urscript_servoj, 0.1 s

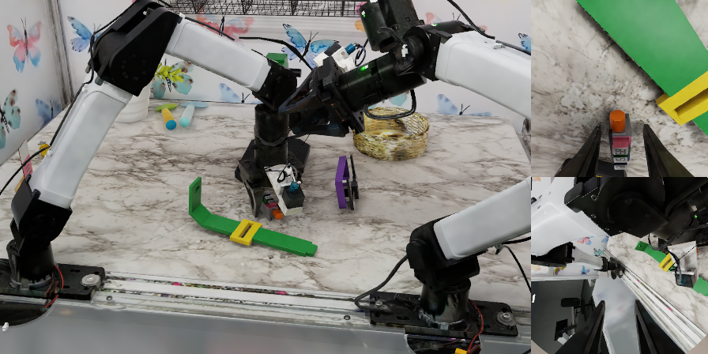R joints 35 47 49 -42 -40 42, 122 -78 252, 8 87 -49, 29 -49 -82, 38. L joints -54 127 96 -60 1 96, 246 -29 19, 0 0 -100, -49 87 0, 50. Camera -722 -154 617, 87 12 -48, 14 -99 0
servoj([0.6108, 0.8284, 0.8546, -0.7404, -0.7038, 0.7348]) # right
rq_move(151) # right
servoj([-0.9410, 2.2085, 1.6765, -1.0405, 0.0110, 1.6833]) # left
rq_move(119) # left

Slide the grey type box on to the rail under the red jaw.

servoj([0.6100, 0.8411, 0.8541, -0.7405, -0.7047, 0.7328]) # right
rq_move(150) # right
servoj([-0.9410, 2.2085, 1.6757, -1.0380, 0.0105, 1.6829]) # left
rq_move(226) # left
